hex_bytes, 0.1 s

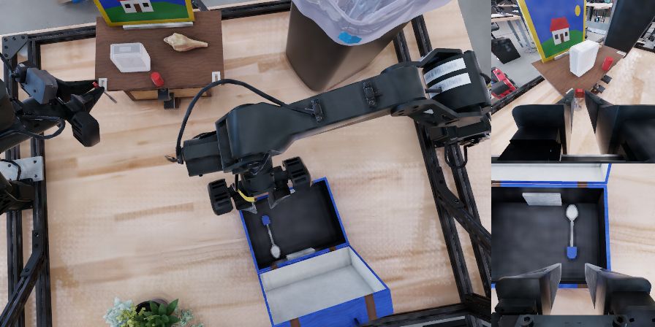R 35 618 26, 14 86 -48, -96 -1 -29, 28. L -285 563 246, 57 50 65, 75 -1 -66, 15. Camera 697, 0 98 18, 100 0 0

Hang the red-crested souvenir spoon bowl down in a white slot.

800800800800800800A3280C7F080B800800800E2B
